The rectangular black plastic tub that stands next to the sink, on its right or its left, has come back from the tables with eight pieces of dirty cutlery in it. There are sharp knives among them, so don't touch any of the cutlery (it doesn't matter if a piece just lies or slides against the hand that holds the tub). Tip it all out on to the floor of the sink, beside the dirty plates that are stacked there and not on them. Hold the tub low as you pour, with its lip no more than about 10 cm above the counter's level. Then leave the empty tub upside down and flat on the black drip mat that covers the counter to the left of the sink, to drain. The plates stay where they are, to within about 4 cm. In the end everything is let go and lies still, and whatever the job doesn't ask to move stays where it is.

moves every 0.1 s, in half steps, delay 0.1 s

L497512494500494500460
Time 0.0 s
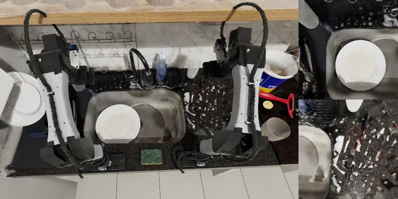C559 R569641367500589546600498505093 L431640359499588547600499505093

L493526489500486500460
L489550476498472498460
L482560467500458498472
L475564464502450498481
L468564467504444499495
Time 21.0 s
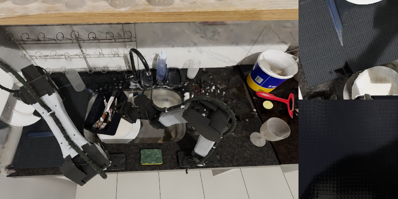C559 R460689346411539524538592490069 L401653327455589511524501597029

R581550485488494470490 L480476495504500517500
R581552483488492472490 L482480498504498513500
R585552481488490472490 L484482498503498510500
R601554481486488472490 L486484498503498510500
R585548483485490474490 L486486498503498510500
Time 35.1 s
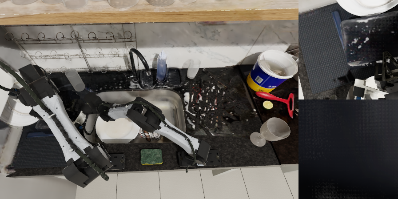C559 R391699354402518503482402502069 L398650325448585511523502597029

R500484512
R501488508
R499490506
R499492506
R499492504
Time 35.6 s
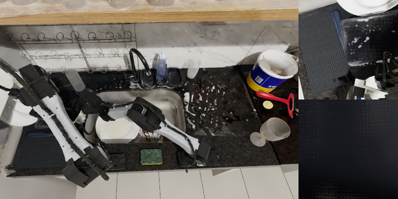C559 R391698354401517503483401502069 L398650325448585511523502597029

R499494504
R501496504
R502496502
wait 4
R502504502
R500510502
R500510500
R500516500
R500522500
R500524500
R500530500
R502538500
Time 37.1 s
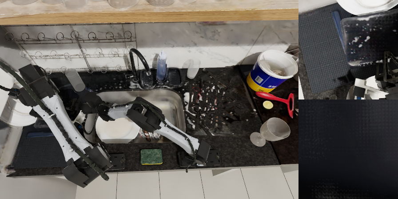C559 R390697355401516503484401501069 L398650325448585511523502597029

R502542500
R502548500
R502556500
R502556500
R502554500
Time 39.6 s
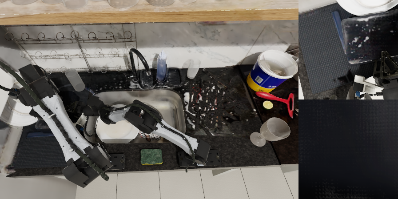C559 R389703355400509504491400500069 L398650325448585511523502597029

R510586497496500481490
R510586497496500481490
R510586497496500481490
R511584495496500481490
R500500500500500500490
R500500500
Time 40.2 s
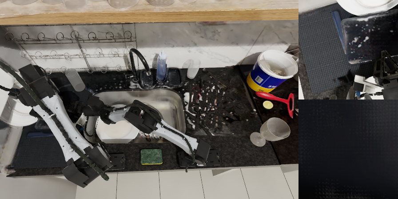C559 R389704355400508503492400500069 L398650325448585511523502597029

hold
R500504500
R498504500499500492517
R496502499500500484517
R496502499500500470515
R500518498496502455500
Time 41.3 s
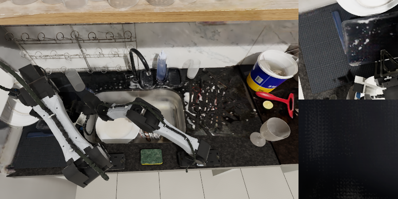C559 R392706355404528503472404499084 L398650325448585511523502597029

R566474501496500483500
R575452500496500483500
R577428498496500485500
R590408494496498485500
R598390491498496488500
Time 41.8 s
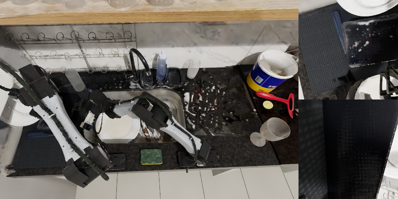C559 R405704355408540505460408501084 L398650325448585511523502597029

R601400487499494492500
R599420485497494496500
R595444482497494496500
R571466479495492495500
R571468481494494497500
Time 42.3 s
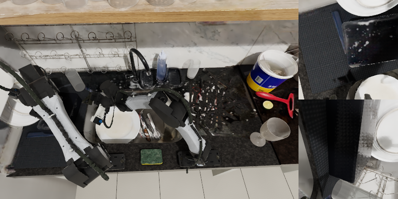C559 R423691357411545507455411500084 L398650325448585511523502597029

R577462482494496501500
R593460482494496503500
R577454486495496505500
R573450485495498507500
R577454484495500507500
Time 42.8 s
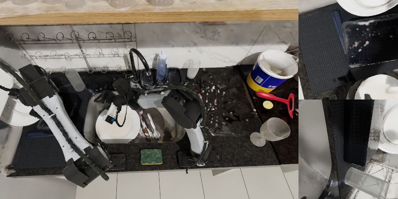C559 R438689357412547508453412503084 L398650325448585511523502597029

R589460480491502507500
R573458485493502509500
R572456487492504511500
R575460484490506511500
R589464484489508509500
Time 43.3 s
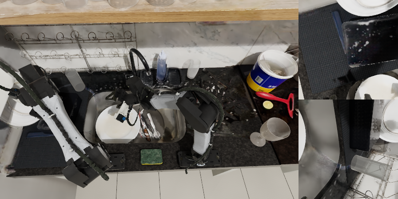C559 R453686358413547512453412508084 L398650325448585511523502597029

R571464485489508509500
R571464485488510511500
R575474482485512510500
R589480482481514510500
R573476484485512510500
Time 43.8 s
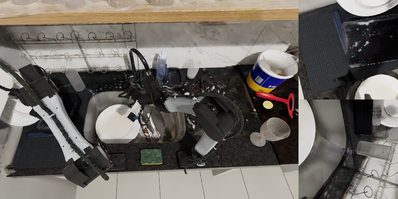C559 R469683359413546519457411516084 L398650325448585511523502597029

R571476483483512510500
R576482478481514510500
R589488480477518509500
R572490477479514507500
R570492477479516509500
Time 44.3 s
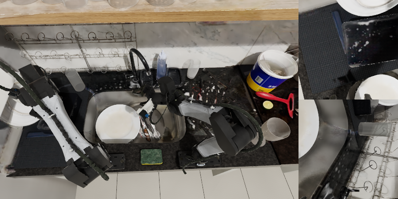C559 R485679361415543530464411527084 L398650325448585511523502597030

R574498476475518509500
R586502477473522508500
R587498479472524510500
R586500477472524512500
R576506474472522512500
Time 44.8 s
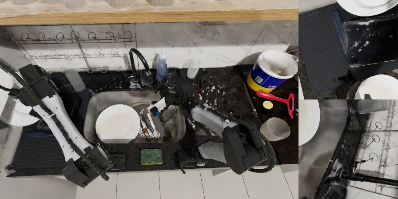C559 R500677363419542541472412537084 L398650325448585511523502597030

R574508474470522514500
R566510473470520514500
R562510474472520514500
R536512471476510513500
R526512469478506513500
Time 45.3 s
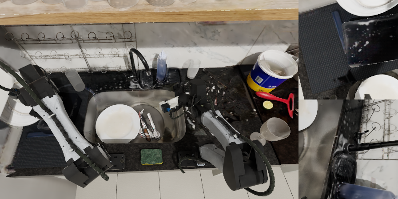C559 R518676365427543554487415551084 L398650325448585511523502597030

R522512471480506511500
R526510473482508512500
R520506474484506512500
R514508474484504512500
R506510473485500510500
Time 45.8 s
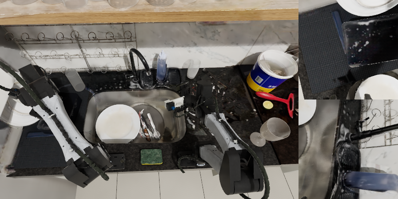C559 R524676365430544557494417556084 L398650325448585511523502597030

R505508474487500510500
R507506475487500510500
R509504477488502511500
R505502476490502511500
R497500475490498511500
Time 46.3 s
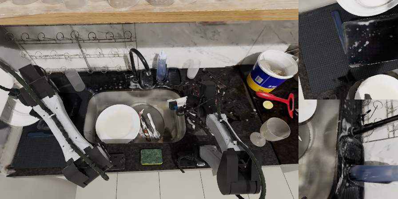C559 R529677365433545559498420560084 L398650325448585511523502597030

R493502475491496509500
R491504475491496509500
R491502477493496509500
R491502479493496509500
R492502481495496507500
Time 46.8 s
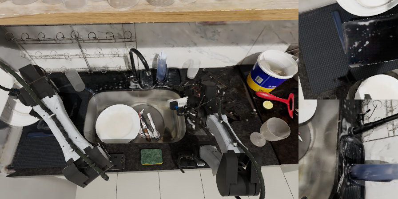C559 R529677364432545558499420561084 L398650325448585511523502597030

R496506487495498505500
R497504492
hold
hold
hold
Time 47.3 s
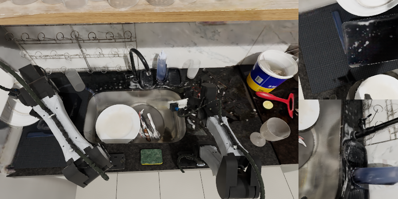C559 R528677361430544556501422563084 L398650325448585511523502597030

hold
hold
hold
hold
hold
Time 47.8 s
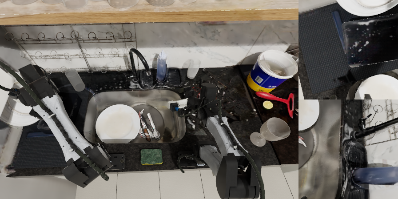C559 R528677361430544556501422563084 L398650325448585511523502597030

hold
hold
hold
hold
hold
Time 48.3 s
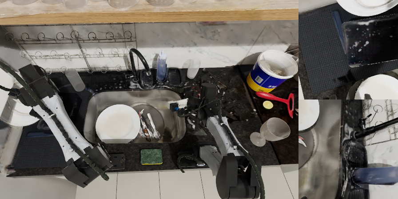C559 R528677361430544556501422563084 L398650325448585511523502597030

hold
hold
hold
hold
hold
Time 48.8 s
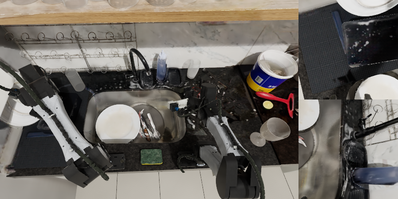C559 R528677361430544556501422563084 L398650325448585511523502597030

done
